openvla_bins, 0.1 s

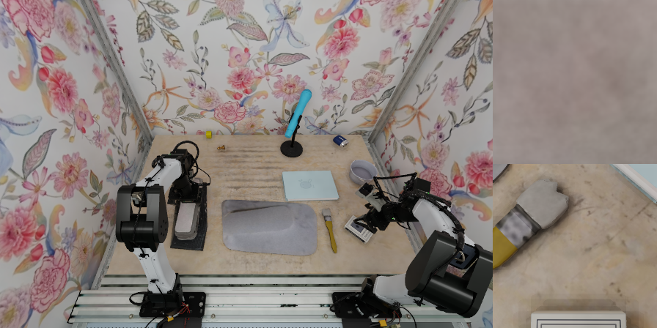R 418 179 834, -40 22 89, 71 -54 45, 82. L -224 157 907, 1 66 75, 100 -1 -1, 75. Camera 863, -1 -64 -77

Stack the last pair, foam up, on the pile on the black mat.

128 128 128 128 128 128 231 128 128 128 128 128 128 195
